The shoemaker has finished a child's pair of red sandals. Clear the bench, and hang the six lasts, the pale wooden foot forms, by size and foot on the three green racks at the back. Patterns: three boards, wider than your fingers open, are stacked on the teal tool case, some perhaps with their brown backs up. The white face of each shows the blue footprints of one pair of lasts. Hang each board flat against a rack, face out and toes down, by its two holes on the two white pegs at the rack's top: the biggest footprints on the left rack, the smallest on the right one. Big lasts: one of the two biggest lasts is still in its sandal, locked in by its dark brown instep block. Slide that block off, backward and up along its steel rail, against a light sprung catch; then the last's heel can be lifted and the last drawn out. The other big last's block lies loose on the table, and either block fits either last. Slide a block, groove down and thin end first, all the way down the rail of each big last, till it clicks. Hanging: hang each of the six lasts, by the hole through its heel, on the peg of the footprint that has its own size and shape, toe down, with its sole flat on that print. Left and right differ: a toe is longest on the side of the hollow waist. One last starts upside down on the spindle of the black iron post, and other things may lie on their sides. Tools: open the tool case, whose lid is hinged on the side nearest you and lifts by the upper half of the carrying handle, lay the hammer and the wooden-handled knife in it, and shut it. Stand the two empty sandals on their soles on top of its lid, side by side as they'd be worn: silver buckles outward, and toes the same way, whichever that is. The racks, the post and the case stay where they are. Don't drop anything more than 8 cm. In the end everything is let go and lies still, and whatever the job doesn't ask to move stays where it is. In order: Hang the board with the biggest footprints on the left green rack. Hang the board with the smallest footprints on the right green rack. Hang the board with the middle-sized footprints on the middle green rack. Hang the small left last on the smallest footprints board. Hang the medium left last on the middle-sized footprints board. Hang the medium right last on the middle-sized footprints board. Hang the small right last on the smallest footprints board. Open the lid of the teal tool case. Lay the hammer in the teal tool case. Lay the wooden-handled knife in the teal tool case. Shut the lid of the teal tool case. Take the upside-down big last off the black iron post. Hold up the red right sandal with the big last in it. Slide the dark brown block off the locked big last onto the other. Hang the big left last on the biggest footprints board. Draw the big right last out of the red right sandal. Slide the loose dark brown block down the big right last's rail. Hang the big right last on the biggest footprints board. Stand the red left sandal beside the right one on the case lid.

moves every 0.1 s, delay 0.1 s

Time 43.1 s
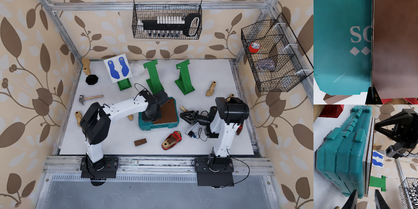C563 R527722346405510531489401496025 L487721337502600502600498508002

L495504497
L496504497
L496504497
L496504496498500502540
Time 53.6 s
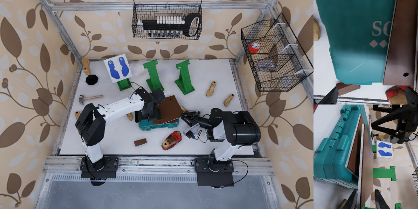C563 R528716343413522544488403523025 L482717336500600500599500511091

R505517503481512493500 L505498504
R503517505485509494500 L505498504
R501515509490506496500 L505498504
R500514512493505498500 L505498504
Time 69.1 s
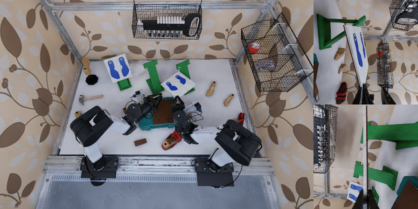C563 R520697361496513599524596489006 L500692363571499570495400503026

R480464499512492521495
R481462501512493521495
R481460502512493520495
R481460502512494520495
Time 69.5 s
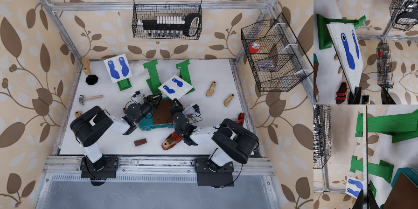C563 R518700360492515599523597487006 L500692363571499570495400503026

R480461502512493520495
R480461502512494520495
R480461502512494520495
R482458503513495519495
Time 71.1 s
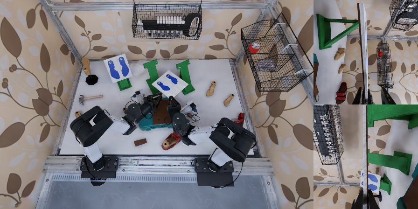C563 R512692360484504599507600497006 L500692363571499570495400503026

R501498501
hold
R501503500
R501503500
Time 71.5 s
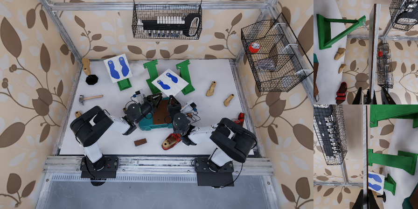C563 R512691360483502599505600498006 L500692363571499570495400503026

R501503500
R501503500
R501503500
R501503500
R501503500
R501503500
R501503500
R500503500
R500503500
R500503500 L499500501501500501500
R500502500 L498500502502499502500
R500502500 L502499509502499502500
L506498514503498502500
L507498515502498501500
L508503516501498502500
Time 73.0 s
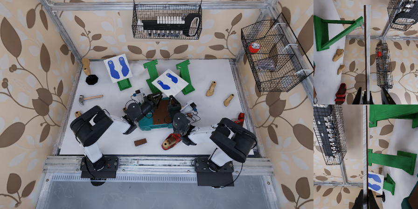C563 R512691360483503599506600498006 L501689365571496570494400500026

L506508516500498503500
L505509516500498504500
L505508516499497503500
R496501499 L504508516499497503500
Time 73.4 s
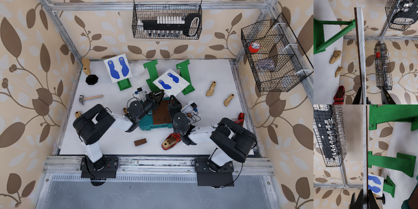C563 R514691361486503599506600498006 L503689367571495570494400499026

R495501498 L505508513498498502500
R493501497500497500495 L505508509
R492501497500496500495 L504507507498499501500
R491500497500496500495 L504507507
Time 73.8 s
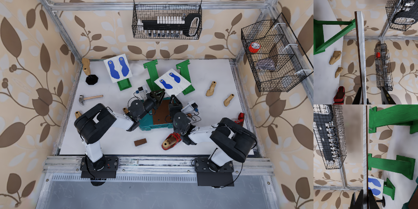C563 R515691361488503599506600498006 L504689368571496570495400499026

R492500497500496500495 L504507507
R492500497500496500495 L504507507
R492500497500496500495 L504507507
R492499497500496500495 L504506507
R492499497500496500495 L504506507
R492499497500496500495 L504506507
R492499497500496500495 L504506507
R492499497500496500495 L503506507498499501474
R492499497500496500495 L503506507498499501474
R492501497500496499495 L503501507499499500491
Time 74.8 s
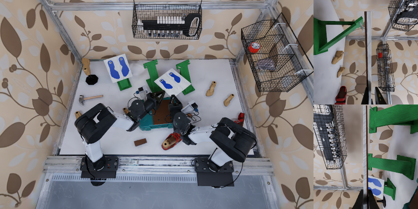C563 R515691361488502599505600498006 L504691368571498570496400501000

R492502497499496499495 L503499507
R492502497499496499495 L503499507
R492502497499496499495 L503499507
R492502497499496499495 L503499507
R492502497499496499495 L503499507
R492502497499496499495 L503499507
R492502497499496499495 L503499507
R492502497499496499495 L503499507
R492502497499496499495 L503499507
R492502497499496499495 L503499507
R492502497499496499495 L503499507
R492502497499496499495 L503499507500499499526
R492502497499496499495 L503499507500499499526
R492500497500496499495 L503500507500499500518
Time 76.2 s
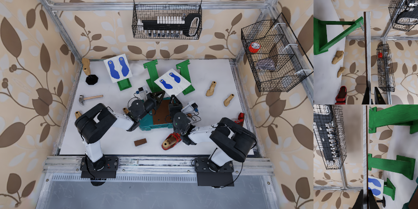C563 R515692361489504599507600497006 L504690368571496570495400500025

R492497497501495501495 L503504507
R492496497501495501495 L503504507
R492496497501495501495 L503504507
R492497497501495501495 L501497504500499499500
R491496497501495501495 L499489501502499498500
R492496497501495501495 L494490496502499498500
R492496497501495501495 L489491490502499498500
R492497497501496501495 L490491491502499498500
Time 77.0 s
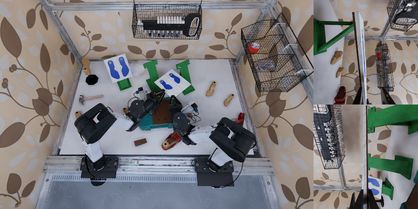C563 R513692360486504599507600497006 L502690367570496571495400500026

R497497499 L491491490502500497500
R502497501 L492492490502500498500
R504498502 L491493489
R507498503501504500495 L494493492
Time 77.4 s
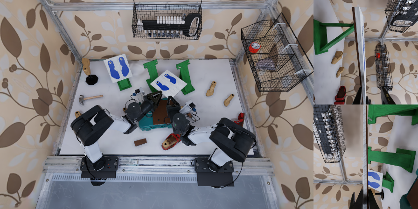C563 R510692359479504598506600498006 L499689364570496572495400499026

R511498504501506500495 L498497497501501499500
R512498504501506500495 L500502500499501500500
R511499504500506499495 L501506501
R509500503500505499495 L503509502498501502500
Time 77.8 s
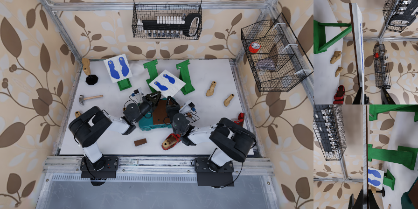C563 R510691359479503598506600498006 L499688364570494572494400498026

R508500502500504499495 L504511503497501502500
R506500502500503499495 L504511503497500502500
R504500501 L504511503497500502500
L504511503497500502500
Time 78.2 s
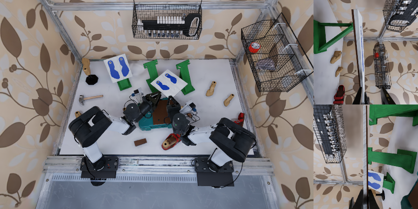C563 R511691360483503598506600498006 L499688364570494572494400498026

L503510503497500502500
L503510503497500502500
L503509503
L502505502
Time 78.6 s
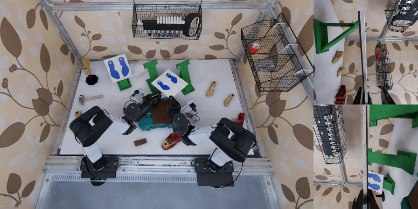C563 R512691360483503599506600498006 L499690364570497572495400500026

L501502501
hold
hold
hold
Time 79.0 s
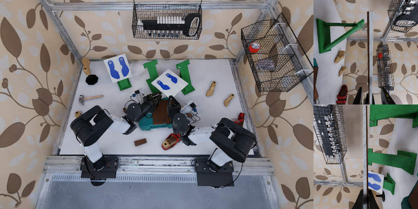C563 R512691360483503599507600498006 L499691364570498572496400501026

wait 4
R504504500499500503495 L500499492500502503500
R510507500498500505495 L500499485500503507500
R518508500497500510495 L497499476500504512500
R522505500496498515495 L495498468500506516500
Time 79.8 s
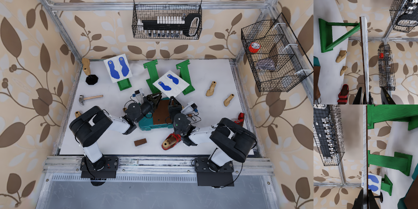C563 R516694360485505599506600496006 L499691362571501571499400502026

R517498497497498517495 L497503473500505516500
R510494493498498517495 L501510483499504515500
R497495490500499513495 L506518495498503513500
R490499490500500509495 L509517502498502510500
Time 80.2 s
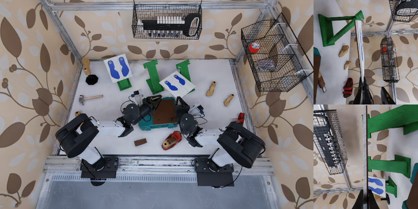C563 R522692359486504599492600495006 L499690357573509568510401502026

R486501490500502506495 L511508505500501505500
R490501493501504505495 L511506506501501503500
R493500496502505505495 L507507502500501503500
R494498497502505505495 L504504500
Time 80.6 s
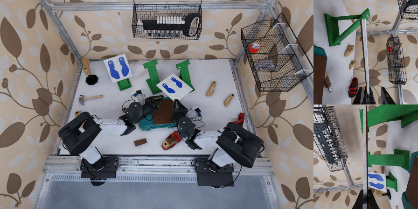C563 R518695355485505599491599494006 L502692359573512567513401504026

R493496497503504506495 L502500499
R491495497503504506495 L502500499
R492495498503503505495 L502500498
R494494500502503505495 L502500498
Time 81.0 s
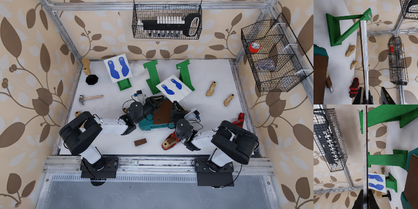C563 R517696354487504599490599495006 L502692359573513567514401504026

R496493501502502505495 L501500499
R496494502502502504495 L501499499
R495495501501501504495
R495495501501501504495
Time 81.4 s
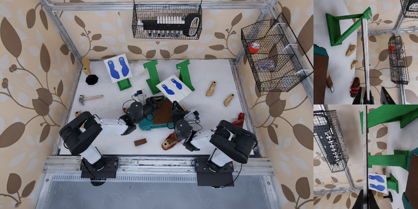C563 R517695354489503599489599496006 L502692359573513567515401503026

R495497501501500503495
R498499501
hold
hold
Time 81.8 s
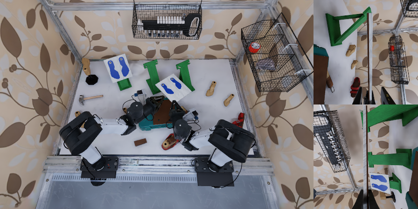C563 R516694354489502599487599497006 L503692358573513567515401503026

hold
L505500503
L511501505500501499500
L515503508499502499500
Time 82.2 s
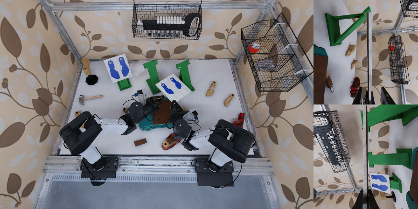C563 R516694354489502599486599497006 L504691359573512567514401502026

L514506508
L511506506
L509505505498501499500
L508506505
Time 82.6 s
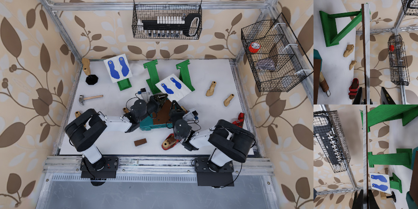C563 R516694354489502599486599497006 L508691361574512566514401502026

L508507505
L507506505497501498500
L504506505498500499500
L500505505499499500500
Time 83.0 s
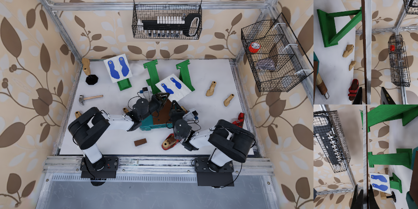C563 R516694354489502599486599497006 L510692363575512566514401502026

L499504504
L498503503
L498504503
L498504503
L498504503
L498504503
L499504502
L500503501
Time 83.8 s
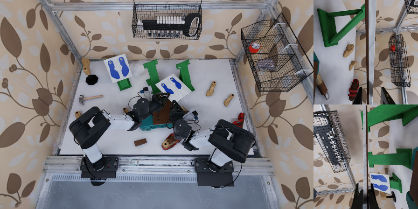C563 R516694354489502599486599497006 L510693363574513565515401502026

hold
hold
L500498500
hold
L500498500
L500498500
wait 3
L500499500501500500474
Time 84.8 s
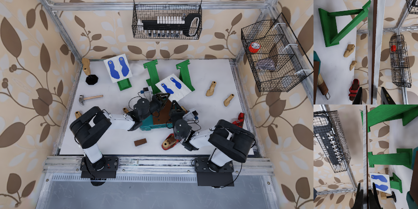C563 R516694354489502599486599497006 L510693363575513565514401503026

L500499500501500500474
L500500500500500500491
L500500500500500500495
L500500500500500500495
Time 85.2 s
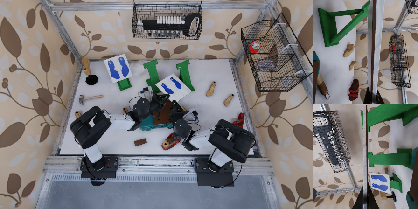C563 R516694354489502599486599497006 L510693363575512565514401503006

L500500500500500500495
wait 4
R500501500500500500520
R500501500500500500520
R500501500500500500516
R500502500
R500503500
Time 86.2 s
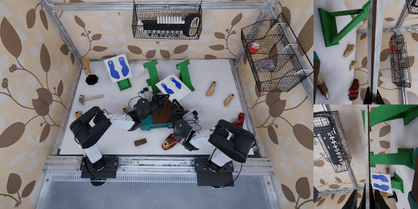C563 R516693354489501599485599498025 L510693363575513565514401503006

R500503500
R502504498
R505504496498500499500
R506504487
R507504478
R506506472 L497500502504502502495
R507507471498502499500 L495501505508503505495
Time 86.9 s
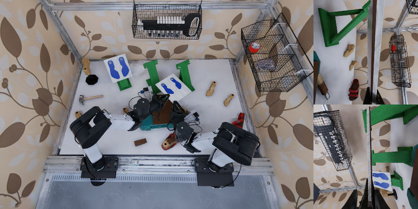C563 R516692349487501599485599497025 L510693363574513566514401503006

R505496490500500496500 L492502506514506508495
R501484509502498494500 L492502504519509511495
R497475522503493491500 L494501501522512512495
R488470527504487487500 L496501499523513512495
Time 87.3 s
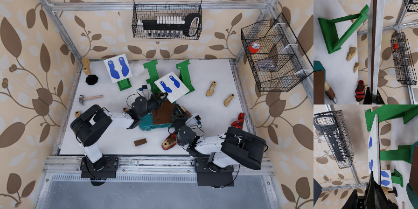C563 R519688348488498599485599500025 L507694367577511563523403489006

R483479518502485487500 L499500497519511509495
R478482517502482485500 L500500497519511509495
R476483518501480483500 L500499499521511510495
R479486515501483486500 L500498500518509508495
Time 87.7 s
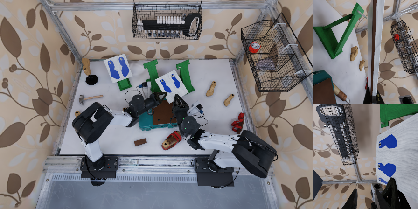C563 R516679356476496597495600503025 L507696367582509557530409471006

R481483514502485488500 L501497504520509509495
R481486512501485489500 L504494507523509509495
R484491509500488491500 L506491513527509510495
R489493505500492494500 L506491517529509510495
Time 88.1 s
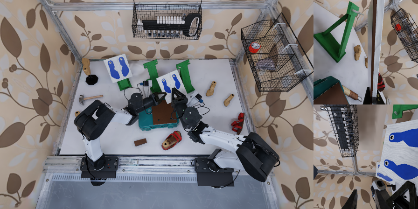C563 R514673361466496594502600505025 L507698370585509552536418455006

R490499499500494496500 L508490521530508511495
R493500498500496497500 L509490523531507510495
R495497499501497499500 L507491515523506507495
R496497499 L506493513520505506495
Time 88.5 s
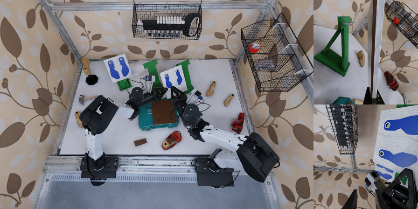C563 R512674361463498593505600504025 L509697378587505548540436434006

R497496500 L505493512518504506495
R498496500 L506492515517503505495
R499496500 L505493514515502505495
R500498500 L503496510511502504495
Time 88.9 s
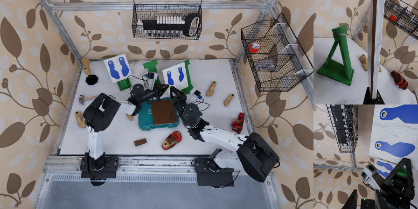C563 R511673361461498592506600505025 L511695382589501547540448425006

L502499508509502504495
L502501508508502504495
L502501509507502504495
L502501510507502504495
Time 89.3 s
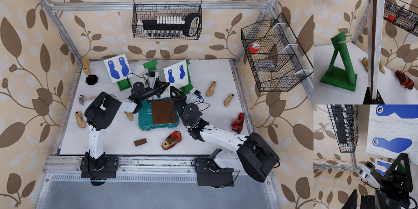C563 R511673361461498592506600505025 L512694384589500545541455420006

L502501509506502504495
L501501506505502503495
L500502503503501502495
L500503501
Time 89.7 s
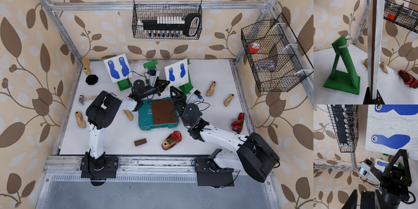C563 R511673361461498592506600505025 L512694386590500544541460418006

L500502501
L500502501
L500502501
hold
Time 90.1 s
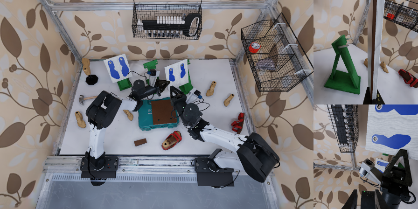C563 R511673361461498592506600505025 L512694386590500544541461418006

hold
hold
L500498501
hold
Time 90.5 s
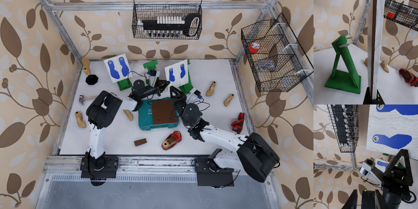C563 R511673361461498592506600505025 L512694387590500544541461417006

hold
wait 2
R507502501498499496500 L511502504499500500495
R513505502495497493500 L523503508498500499495
R519510503492495488500 L535506512497499499495
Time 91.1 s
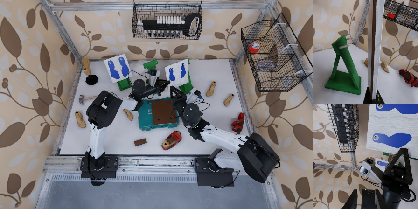C563 R513672361461498592506600505025 L514694389590499544540462417006

R520517504489493484500 L542511511496498499495
R515522502488491483500 L541514508495498499495
R516527501486489480500 L536521511497496499495
R518530501484488478500 L530527516498495499495
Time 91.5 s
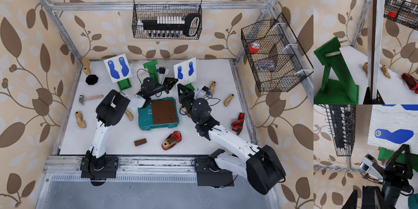C563 R522673364459509591518598498025 L527697392590499543539462416006

R513525499486490482500 L520523514499494499495
R514525498485489481500 L509520513499495499495
R518528497484488480500 L502513512499496499495
R526529499482487478500 L498506514501497498495
